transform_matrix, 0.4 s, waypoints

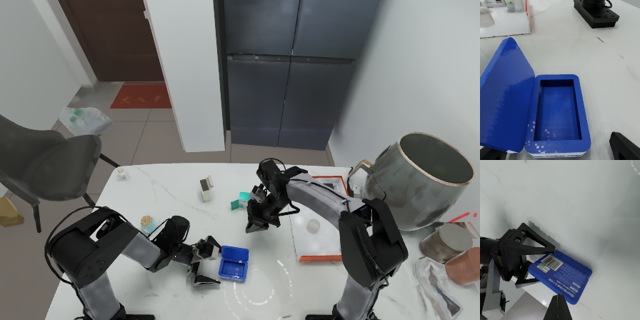R 252 -55 110, -22 54 -81, -3 -83 -55, 0. L 166 36 28, -17 -90 -40, -98 18 2, 92. Camera -85 -34 846, 64 1 -77, 0 -100 -1
right matrix: 0.976 -0.030 -0.217 0.252 0.096 -0.833 0.545 -0.055 -0.197 -0.552 -0.810 0.110; gripper: 0.000
left matrix: -0.050 -0.984 -0.174 0.166 -0.396 0.179 -0.901 0.036 0.917 0.024 -0.399 0.028; gripper: 0.092

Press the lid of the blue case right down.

right matrix: 0.974 -0.020 -0.224 0.232 0.107 -0.835 0.539 -0.027 -0.198 -0.549 -0.812 0.068
left matrix: -0.046 -0.988 -0.148 0.164 -0.408 0.154 -0.900 0.022 0.912 0.019 -0.410 0.016; gripper: 0.079
